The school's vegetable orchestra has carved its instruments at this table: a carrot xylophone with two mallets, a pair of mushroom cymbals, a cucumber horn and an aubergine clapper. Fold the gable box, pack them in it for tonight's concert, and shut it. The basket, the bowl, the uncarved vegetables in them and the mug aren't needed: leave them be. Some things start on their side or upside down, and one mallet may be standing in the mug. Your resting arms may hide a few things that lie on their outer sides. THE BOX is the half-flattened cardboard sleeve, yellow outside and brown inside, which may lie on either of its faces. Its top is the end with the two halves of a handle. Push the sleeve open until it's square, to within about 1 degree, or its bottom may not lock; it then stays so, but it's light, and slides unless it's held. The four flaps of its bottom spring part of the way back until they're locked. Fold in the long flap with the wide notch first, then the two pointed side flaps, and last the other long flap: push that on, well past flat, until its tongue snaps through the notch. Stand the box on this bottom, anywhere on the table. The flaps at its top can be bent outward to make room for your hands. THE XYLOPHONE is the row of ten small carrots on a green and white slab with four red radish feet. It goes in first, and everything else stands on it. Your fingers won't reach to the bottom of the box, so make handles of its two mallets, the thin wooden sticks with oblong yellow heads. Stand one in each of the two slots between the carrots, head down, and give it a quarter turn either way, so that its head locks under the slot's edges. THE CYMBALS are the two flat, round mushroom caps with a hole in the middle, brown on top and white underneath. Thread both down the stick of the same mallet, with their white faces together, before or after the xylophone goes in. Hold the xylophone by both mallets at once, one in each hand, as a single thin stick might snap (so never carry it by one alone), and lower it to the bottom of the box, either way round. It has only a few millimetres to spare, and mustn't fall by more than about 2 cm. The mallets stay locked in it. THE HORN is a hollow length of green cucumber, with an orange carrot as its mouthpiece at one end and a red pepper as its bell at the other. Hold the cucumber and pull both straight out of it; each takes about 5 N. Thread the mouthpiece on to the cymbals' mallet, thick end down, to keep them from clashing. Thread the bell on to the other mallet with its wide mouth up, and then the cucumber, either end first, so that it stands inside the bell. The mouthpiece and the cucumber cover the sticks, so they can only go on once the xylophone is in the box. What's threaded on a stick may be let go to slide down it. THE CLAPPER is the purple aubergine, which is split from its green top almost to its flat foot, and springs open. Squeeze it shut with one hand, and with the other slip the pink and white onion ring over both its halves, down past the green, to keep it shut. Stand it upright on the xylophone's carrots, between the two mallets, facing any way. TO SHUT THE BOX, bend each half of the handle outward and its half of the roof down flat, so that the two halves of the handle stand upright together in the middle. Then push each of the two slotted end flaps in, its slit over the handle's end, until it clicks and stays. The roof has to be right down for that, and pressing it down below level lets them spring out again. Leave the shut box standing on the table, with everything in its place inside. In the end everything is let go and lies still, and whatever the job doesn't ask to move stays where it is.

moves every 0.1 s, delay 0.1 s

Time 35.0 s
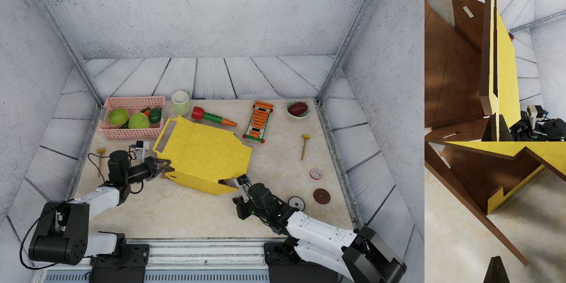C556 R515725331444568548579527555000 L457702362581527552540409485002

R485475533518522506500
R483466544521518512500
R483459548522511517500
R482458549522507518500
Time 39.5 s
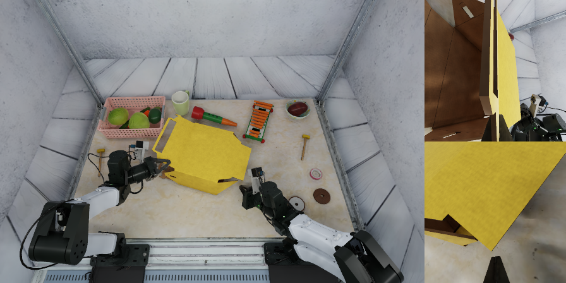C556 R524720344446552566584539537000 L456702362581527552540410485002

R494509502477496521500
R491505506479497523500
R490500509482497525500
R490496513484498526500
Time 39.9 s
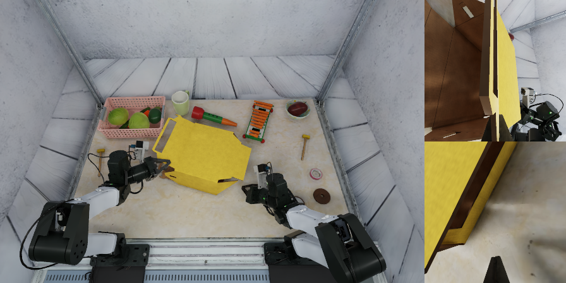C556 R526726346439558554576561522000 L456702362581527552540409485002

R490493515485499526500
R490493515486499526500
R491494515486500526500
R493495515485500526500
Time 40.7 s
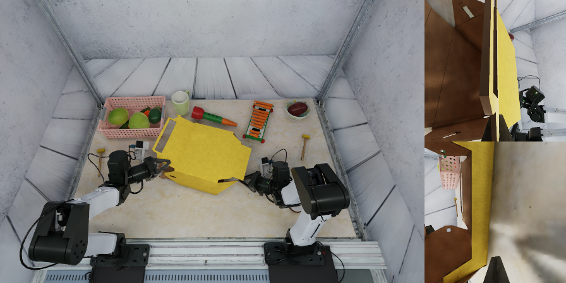C556 R524729358420543542543590492000 L456702362581527552540409485002

R466495517494498514500
R466494514496497511500
R478495510498499508500
R485498508498500505500
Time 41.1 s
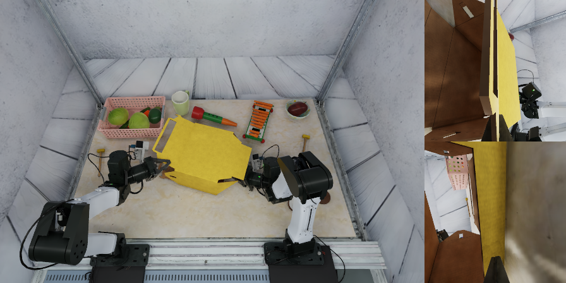C556 R515729362415535538533594487000 L456702362581527552540409485002

R486501506498501503500
R485502505
R485502504
R487501503
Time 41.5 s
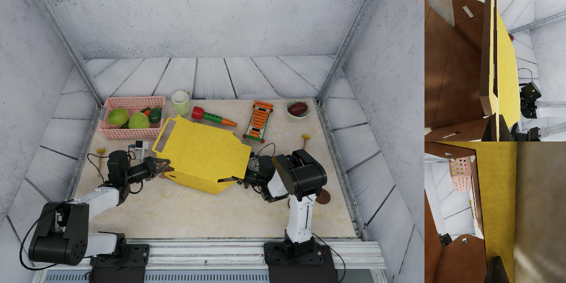C556 R510728365414533539530594486000 L456702362580527553540409486002

R490501502
R490502502
R490502502
R488502502
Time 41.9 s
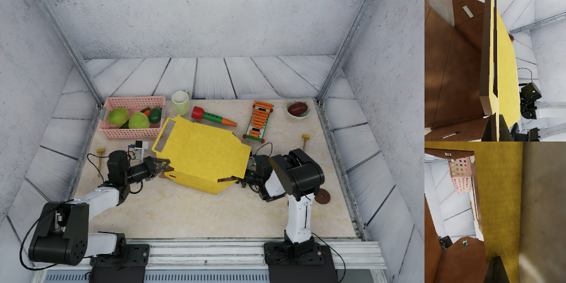C556 R507728366414533539530594485000 L456702363580527553540409486002

R488502502
R490501502
R493501501
R494501500
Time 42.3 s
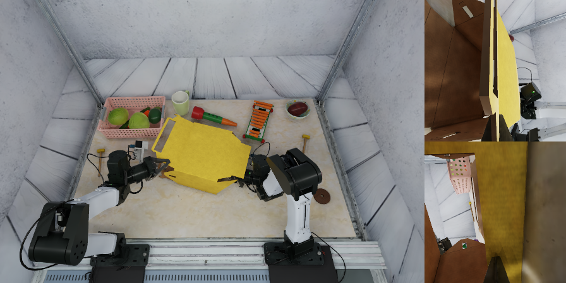C556 R506729367415533540530594485000 L456702363580527553540409486002

R495501499
R495501499
R495501499
R495501499
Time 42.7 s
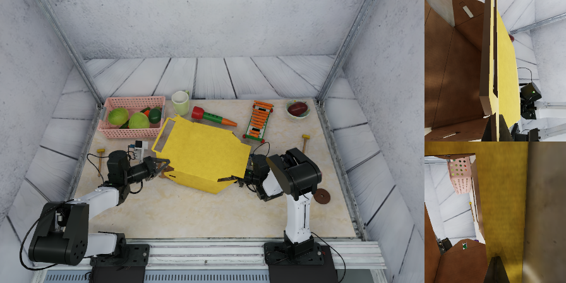C556 R505729367415533540530594485000 L456702363580527553540409486002

R497500499
R498500499
R499500498
R499501498
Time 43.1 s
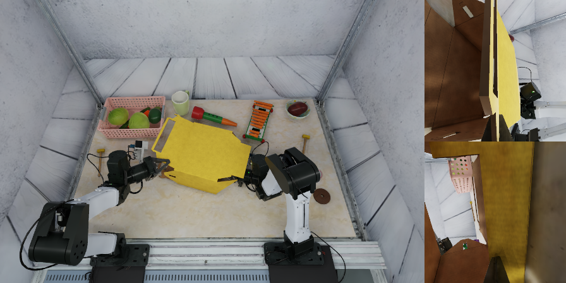C556 R504729368414532539529595486000 L456702363580527553540409486002

R500501497
R500501497
R500502497
R500502498
R500502498
R500501498
R498502498
R496502499
R496502499
R497502499
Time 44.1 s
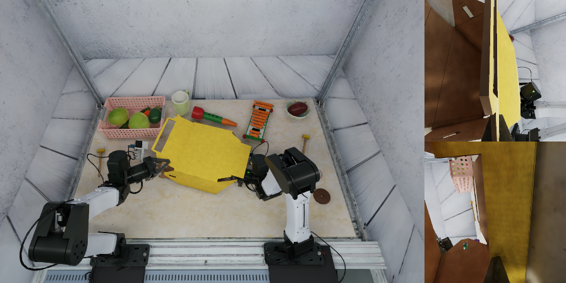C556 R504728368414532539529595486000 L456702363580527553540410486002

R513501495499499499500
R529501491498498499500
R536501489
R544499489499498497500
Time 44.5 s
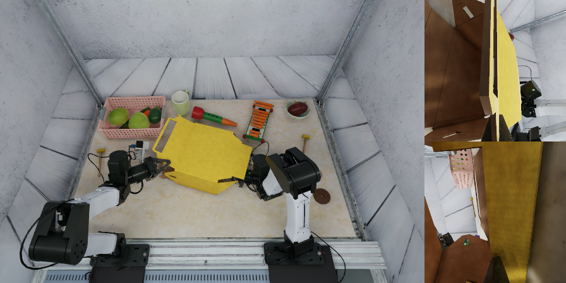C556 R506729366412532536528595486000 L457702362581527552540410484002

R545496490502496496500 L496499503
R537495492503496497500 L495500504499497500499
R532496498505490495500 L495500505499496500499
R528498503506484493500 L495500505499496500499
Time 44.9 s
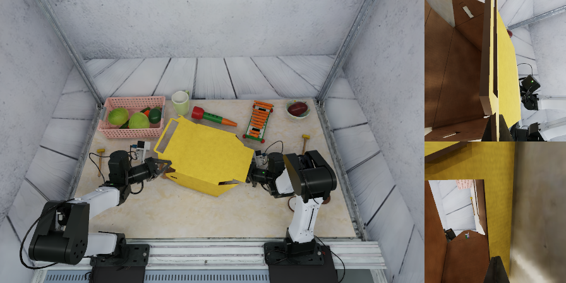C556 R519727365412532534530595488000 L457702361582526550539410483002

R528493512508479491500 L496500504499497500499
R531491514510478491500 L496500504499497500499
R525495508507476491500 L497500504
R521502504504475491500 L497500503
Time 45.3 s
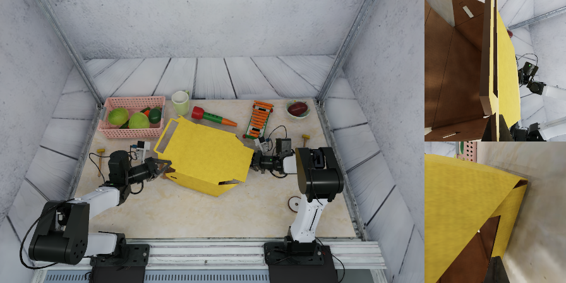C556 R526722376410536524538592508000 L457702361582527550539409484002

R516506507502474492500 L497499503
R514503511503474492500 L498499503
R512498514504475493500 L498499502
R511496513504476492500 L499499502
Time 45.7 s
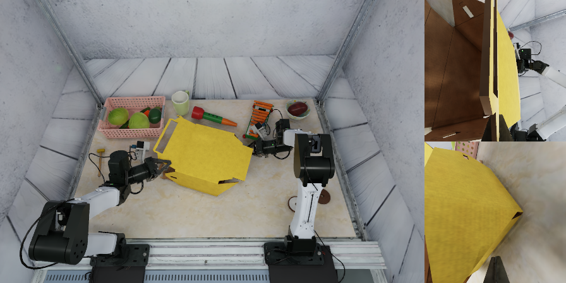C556 R529722388409541507541586530000 L457702362581527551539409486002

R501497504500480493500
R491498498496483494500
R485500482487491496500
R483502474480497497500
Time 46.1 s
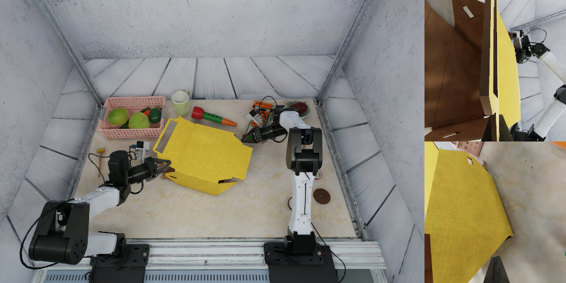C556 R527720398411546495538580547000 L457702362581527552540409486002

R486503471475502498500
R489501476473506498500
R487498482473508498500
R480496483472508499500
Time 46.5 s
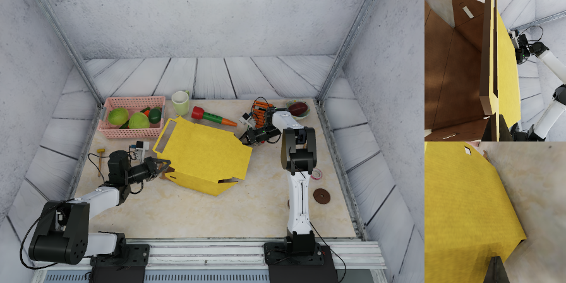C556 R522722394412545488539585534000 L456702362581527552540409486002

R476493489477506499500
R474491493482504500500 L502498499
R481490494487502501500 L503498498
R486490492490501502500 L504498497
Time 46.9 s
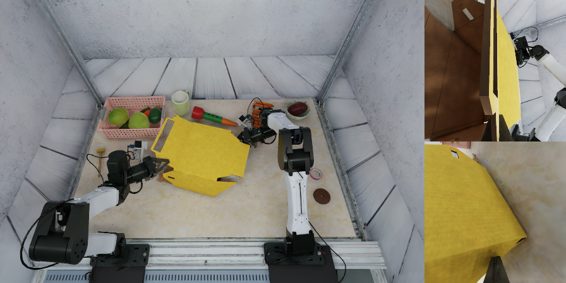C556 R517723394412546487543588519000 L455702363579528555541410487002

R489491490491500502500 L505499496500503500499
R489492489492499503500 L505499495500504500499
R504493486498500503500 L505499495500504500499
R516494484503501503500 L505499495500504500499
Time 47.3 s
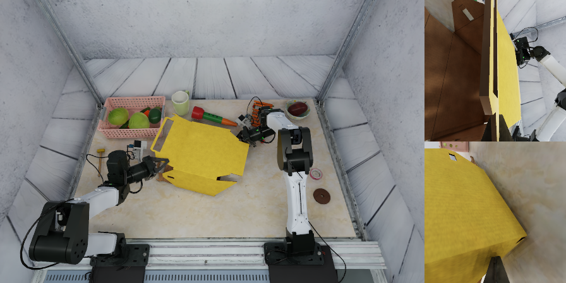C556 R516723395412546487544588516000 L455702364579528555541410487002

R524494482507501503500 L505499495500503499499
R522490488508501502500 L503499497
R522487495511502502500
R524487499511502501500 L496500502
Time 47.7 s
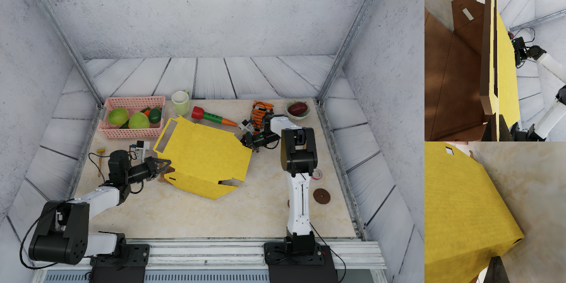C556 R520725390411544488542589517000 L457702362581527551540409485002

R526488498511503501500 L496500502
R526488499510503500500 L495500503
R525489499508503500500 L496501503
R523489500508503499500 L497501502
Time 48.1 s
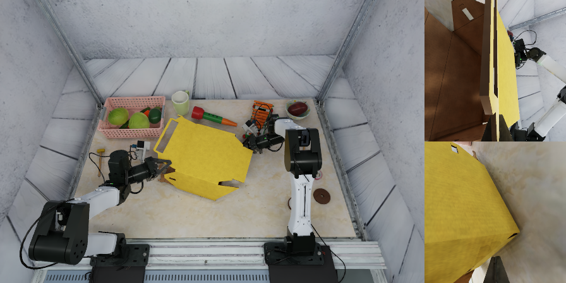C556 R523724389410544492541588523000 L457702362582527551539409485002

R521490499507503499500 L497501502
R521490497506503499500 L497501502
R522490498506503499500 L497501502
R519490499505502499500 L498501502
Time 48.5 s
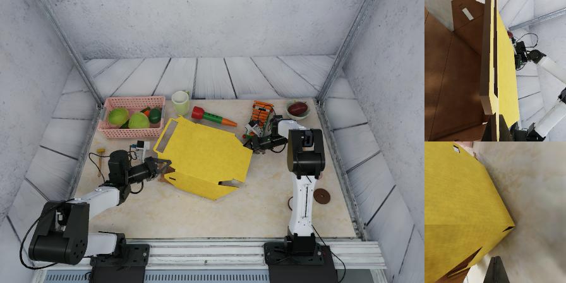C556 R526724388410544495541587527000 L457702362582527551539409485002

R517490499504502499500 L498501502
R514490499503502499500
R513490499502502499500
R513490499
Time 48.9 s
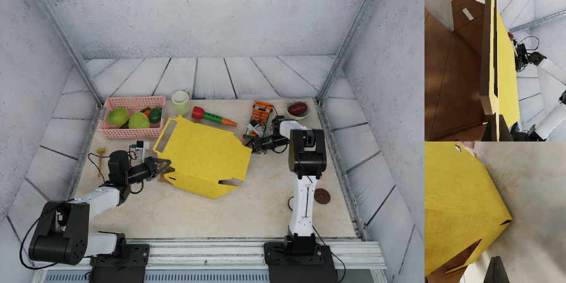C556 R527724388410544496541586530000 L457702362581527552539409485002

R513490499
R511491498
R507495497
R502499496
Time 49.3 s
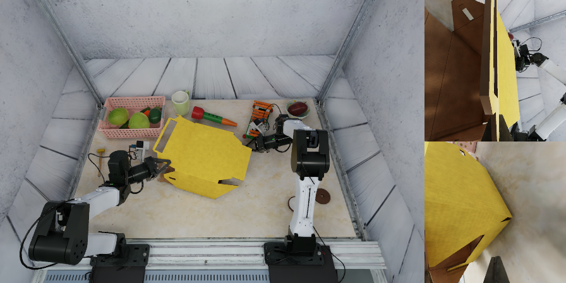C556 R530722389410544499541586531000 L457702362581527552540409485002

R500503497
R500503498
R500503499
R500503500
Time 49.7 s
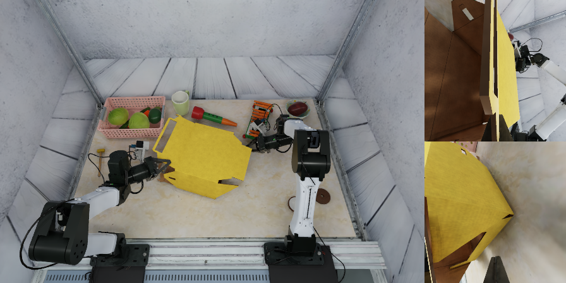C556 R531721388410544499541586530000 L457702362581527552540409485002

R500502500
R500502500
hold
R501502488507503498500
R503503476515505496500
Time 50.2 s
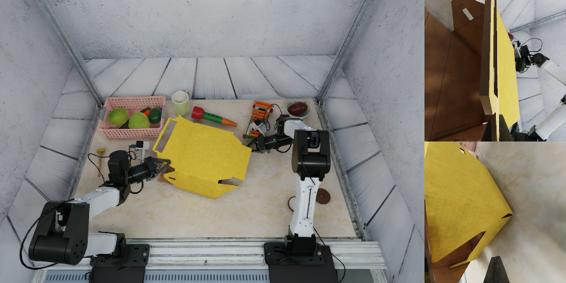C556 R531722387410544499542586530000 L457702362581527552540409486002

R504500470521508494500
R506494481529509494500
R506494489532510493500
R506497489532511492500
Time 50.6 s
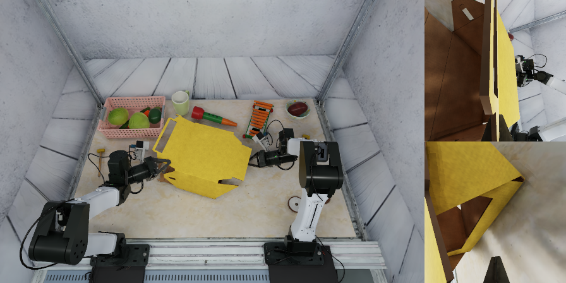C556 R531723370413548510548579538000 L457702362581527552540409486002

R502498487528513490500
R497495486524514489500
R495492496520512490500
R492490496517512490500
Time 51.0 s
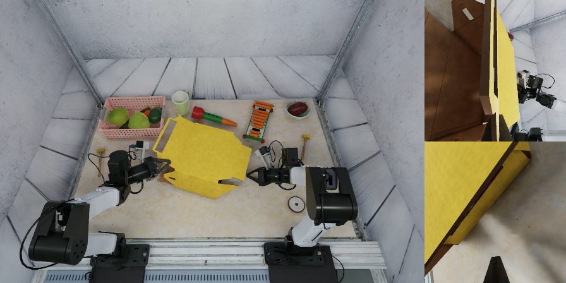C556 R531725358419553526559566547000 L456702362581527552540409486002

R491492491514515489500
R491495485511515489500
R491494483510517489500
R492494486510519489500
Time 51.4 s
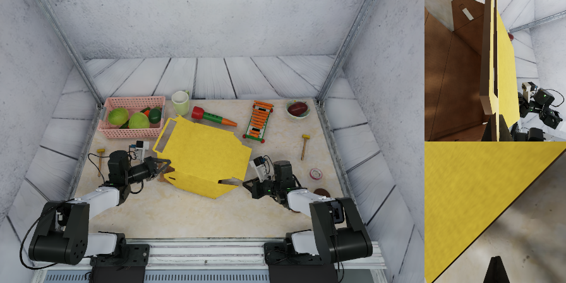C556 R527724348428558538569552550000 L456702362581527552540409486002

R493495485509519490500
R490494486508520490500
R488495487507522490500
R486495485506523490500
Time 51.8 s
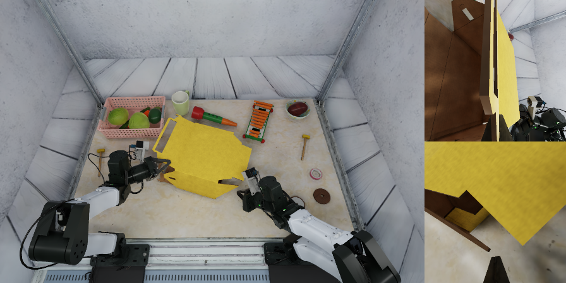C556 R518722337439561550578537551000 L456702362581527552540409485002

R486490501509523495500
R485480520512522502500
R487475538515519508500
R488474542516514513500
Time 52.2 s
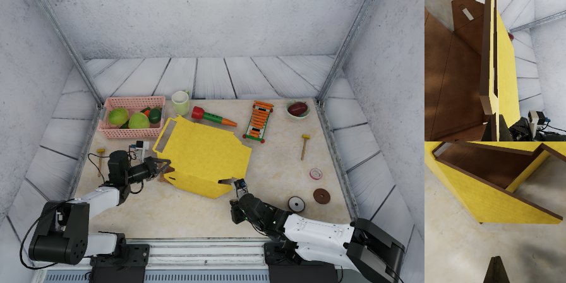C556 R513724331451565558586525544000 L456702362581527552540409485002

R487473541517509516500
R487475539517506517500
R485479535517504515500
R481478532517502515500
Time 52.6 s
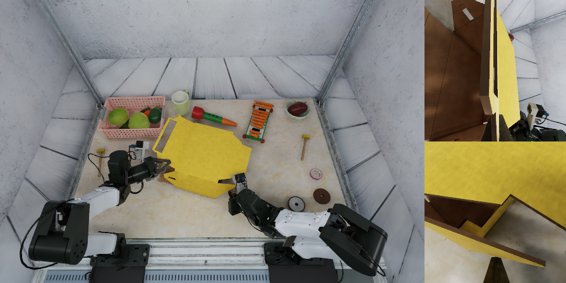C556 R512724340454557568589525539000 L456702362581527553540409485002

R476473529517501516500
R474469526517500517500
R474466523516500517500 L502499498
R478465520515500516500 L502499498
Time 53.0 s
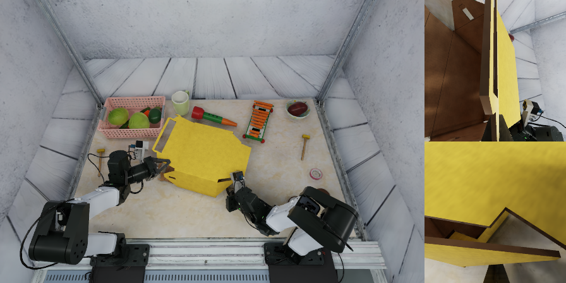C556 R510727345453552571588525540000 L456702363580527553540410485002

R478464518513500515500 L501500498
R476464517512500514500
R475466516511500513500
R473467516510500513500
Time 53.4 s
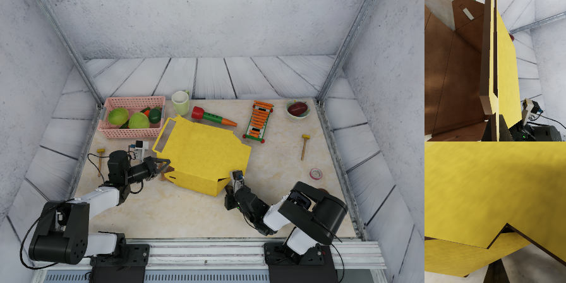C556 R509727348453548574588526539000 L456702363580527553540410485002

R472468514510499513500
R473469512509499513500
R475469510509498513500
R475468509509498513500
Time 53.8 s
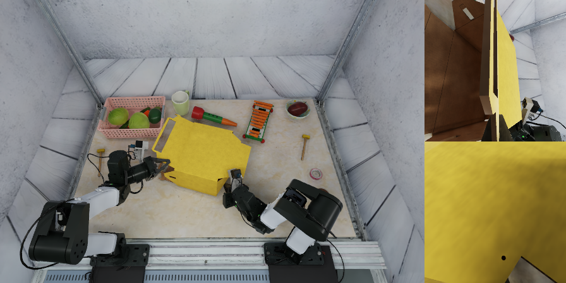C556 R508727349455548575589525538000 L456702363580527553540410486002

R476468509509497513500
R476468509509497513500
R476468509509497513500
R478470508508498513500
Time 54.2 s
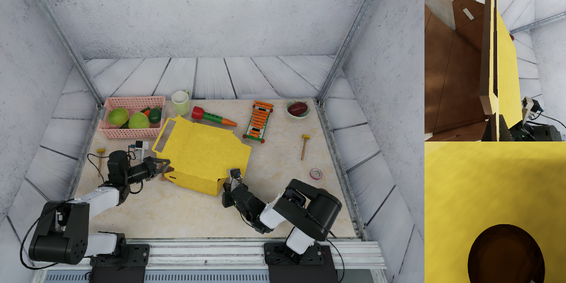C556 R506726350454546576589525539000 L456702362581527553540409485002

R484475505507498511500
R490482503505499508500
R496488502503500506500
R498492501502500504500
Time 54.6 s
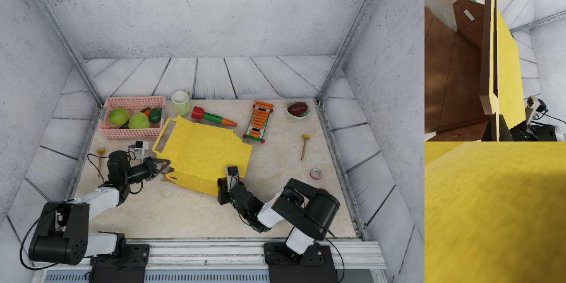C556 R502721351450539577586529542000 L456702362581527552539409485002

R499496501
hold
hold
hold
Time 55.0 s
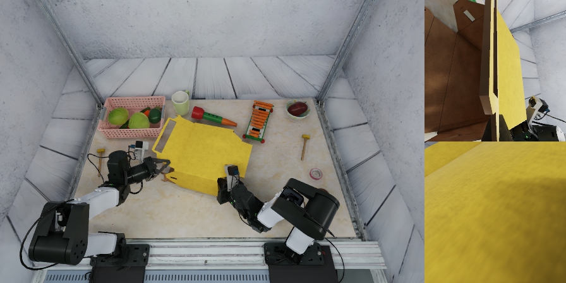C556 R501719352448536578585531543000 L456702362581527552539409485002

hold
R501503501
R501506502
R502509502
R502510503
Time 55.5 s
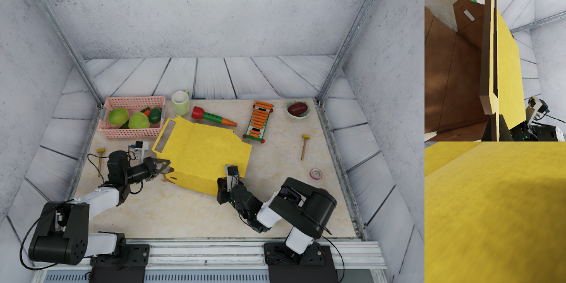C556 R501720352448535578585531543000 L456702362581527553540409486002

R503507502
R504505501
R510502491498499495500
R516501480498498490500
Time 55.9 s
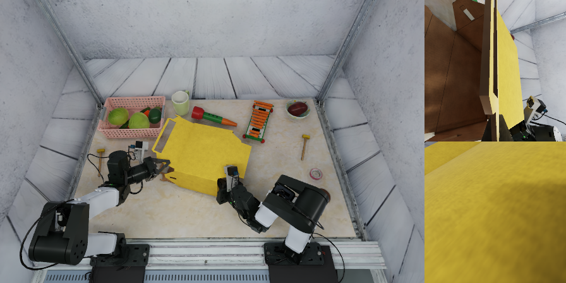C556 R500721352447534578584532543000 L456702362580527553540409486002

R520501472497497487500
R521507470497497484500
R525521474494499480500
R523529481493500480500
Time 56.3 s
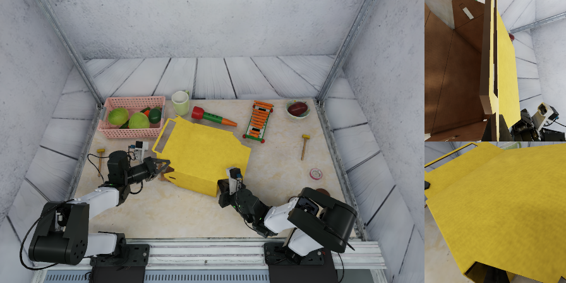C556 R501713347444531577582532547000 L456702362580527553540409486002

R524531484493500480500
R525532486494501481500
R525531485494501481500
R525529486495502482500
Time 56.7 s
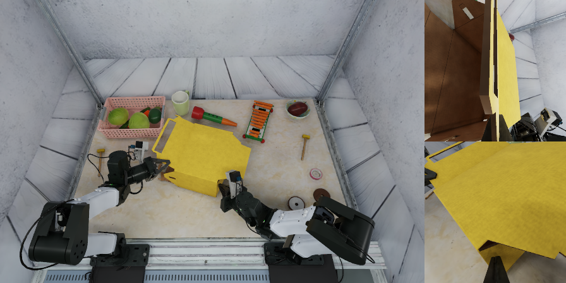C556 R502712342442535574582528550000 L456702362580527553540409486002

R526529488495503482500
R528529490496504481500
R529529491496504481500
R528530493496504482500
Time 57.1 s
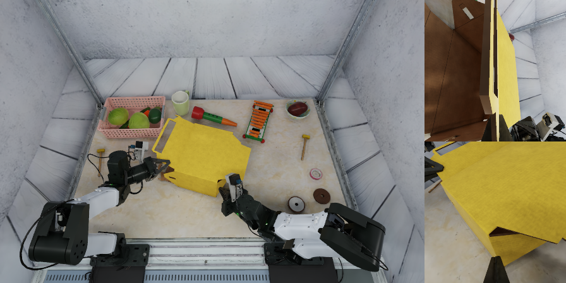C556 R503712338441538572581526553000 L456702362580527553540409486002

R527530496496505483500
R526531498496505484500
R524529498497505485500
R523527499497505486500
